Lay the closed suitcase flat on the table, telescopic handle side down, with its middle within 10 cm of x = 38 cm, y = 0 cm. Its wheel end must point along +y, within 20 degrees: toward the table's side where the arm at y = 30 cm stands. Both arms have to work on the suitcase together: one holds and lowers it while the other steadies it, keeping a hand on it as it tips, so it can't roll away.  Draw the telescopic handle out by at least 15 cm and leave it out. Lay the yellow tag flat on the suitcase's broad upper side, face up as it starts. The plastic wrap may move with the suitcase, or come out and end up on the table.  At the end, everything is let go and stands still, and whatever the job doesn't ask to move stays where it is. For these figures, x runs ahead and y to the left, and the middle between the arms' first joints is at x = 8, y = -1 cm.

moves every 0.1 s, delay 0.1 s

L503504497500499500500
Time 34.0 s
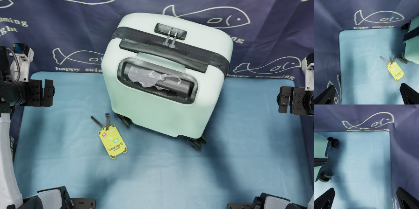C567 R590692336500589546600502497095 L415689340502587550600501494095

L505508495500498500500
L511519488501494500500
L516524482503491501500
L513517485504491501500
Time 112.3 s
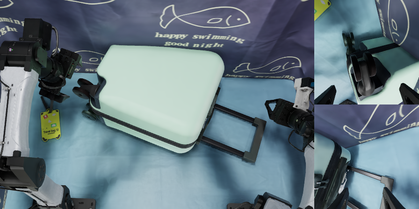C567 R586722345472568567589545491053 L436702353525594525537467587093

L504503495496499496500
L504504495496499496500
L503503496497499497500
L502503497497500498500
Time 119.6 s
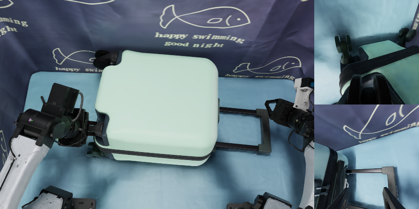C567 R586722345472569567589545491053 L445719323519594530507469595043

L499499504
L499499504
L499499504
L499499503502498500524
L499499503502498500524
L500499503502501500520
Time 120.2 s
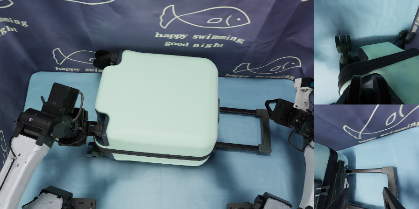C567 R586722345472569567589545491053 L444719324516594531499469595056

L506500496501512500500
L508500495501515500500
L508500495501516500500
L508500495501515500500
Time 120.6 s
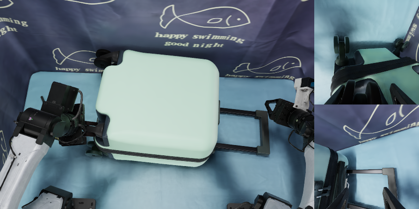C567 R586722345472569567589545491053 L443719325514593533492468594066

L507500495500514501514
L505500495500512502514
L502501495499510502508
L500502496499507503500
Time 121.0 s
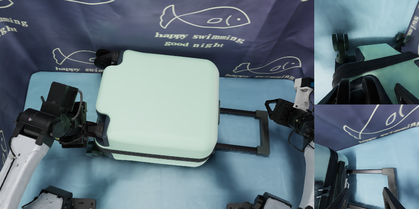C567 R586722345472569567589545491053 L444718325518593533498467594079

L499502496499505502500
L499502496499503502500
L492500497
L488499497
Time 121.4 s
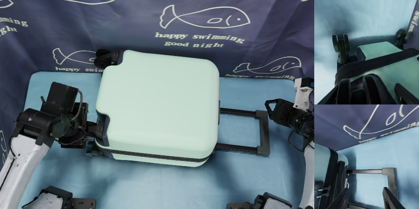C567 R586722345472569567589545491053 L445718325519593532504467594079

L476496497
L467492498
L465493499501505504500
L468494501502512506500
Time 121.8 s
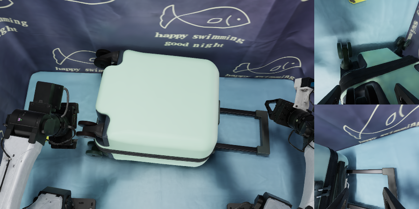C567 R586722345472569567589545491053 L436718324516594531502468595079

L474497504504519510505
L475500506505522512505
L477503508505525515500
L476507510505525516500
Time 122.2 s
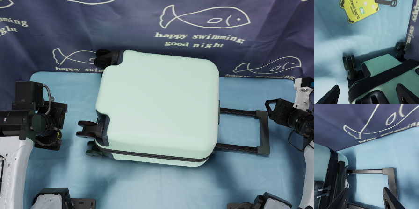C567 R586722345472569567589545491053 L427718324513594531518467592083

L474510511505525517500
L472512511505524517500
L470511512505524518500
L470510513506524519500
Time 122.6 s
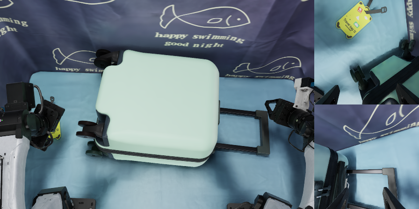C567 R586722345472569567589545491053 L420721326508594533544467584083

L471512514506524519500
L473514514506524519500
L476518515507524519500
L478521516508524519500
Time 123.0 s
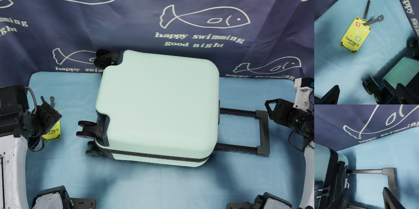C567 R586722345472569567589545491053 L413726327502594535566472569083

L480523516508523519505
L480522518510523520505
L481521519511522520500
L481518519511520518500
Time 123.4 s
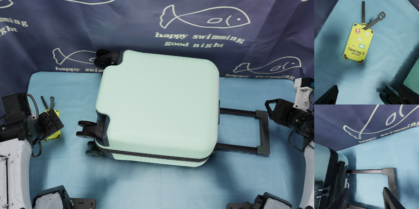C567 R586722345472569567589545491053 L410737328498592538584481550087

L483510519510516516500
L484505520510513514500
L486503518509511512500
L487504515508509510500
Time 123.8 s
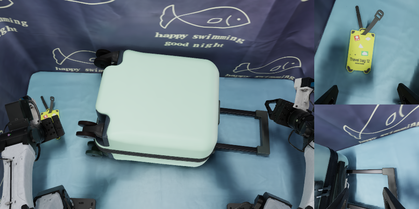C567 R586722345472569567589545491053 L407743330494590544594490533087

L488504513507507509500
L489503513507506508500
L491501512506504506500
L491501511505503506500
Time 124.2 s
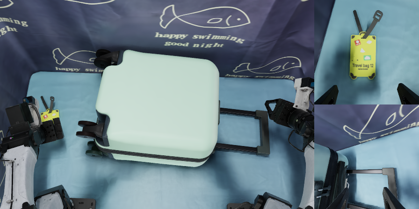C567 R586722345472569567589545491053 L406746332492588547597495525087

L491502511505503506500
L491503510505503505500
L492502508504501504500
L493498508504500503500
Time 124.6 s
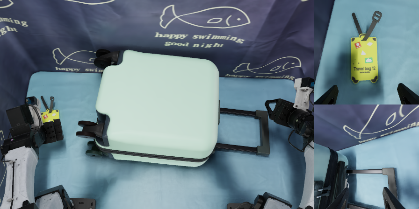C567 R586722345472569567589545491053 L405748332491587549598499520087

L494497509504499502500
L495497508503499501500
L495497507503498501500
L496498506503498501500
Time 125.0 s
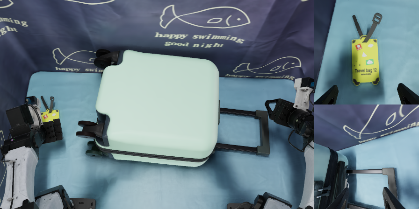C567 R586722345472569567589545491053 L404748333491586550598500519087

L496497504
L497499502
hold
hold
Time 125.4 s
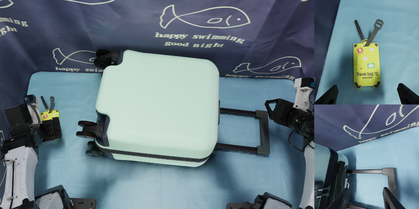C567 R586722345472569567589545491053 L403747335489585552598500519087

hold
hold
hold
hold
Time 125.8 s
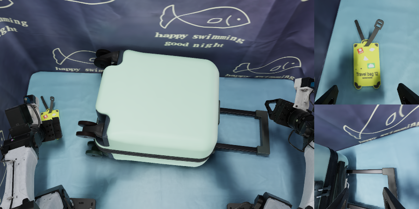C567 R586722345472569567589545491053 L403747335489585552598500520087

L500508503
L498517507
L496529513
L495535519
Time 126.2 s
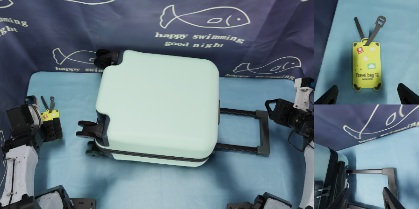C567 R586722345472569567589545491053 L403751335490586551598499520087

L494526520
L494518522505501502495
L493512524506501503495
L495510521505501502493
